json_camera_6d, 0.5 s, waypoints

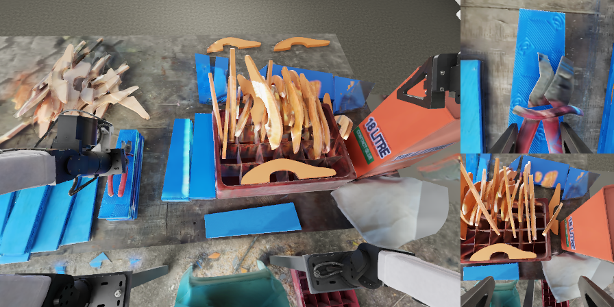R 329 -101 338, -7 -8 99, 100 -3 7, 92. L -333 26 616, -5 2 100, 99 -10 5, 45. Camera 688, 5 -43 -90
{"right": {"position": [0.329, -0.101, 0.338], "rotation": [-0.026, -0.997, -0.079, 0.997, -0.031, 0.068], "gripper": 0.092}, "left": {"position": [-0.333, 0.026, 0.616], "rotation": [-0.106, -0.994, 0.018, 0.993, -0.105, 0.053], "gripper": 0.045}}

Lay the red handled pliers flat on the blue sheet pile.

{"right": {"position": [0.329, -0.101, 0.338], "rotation": [-0.026, -0.997, -0.079, 0.997, -0.032, 0.068], "gripper": 0.092}, "left": {"position": [-0.333, 0.030, 0.626], "rotation": [-0.105, -0.994, 0.006, 0.993, -0.105, 0.051], "gripper": 0.000}}
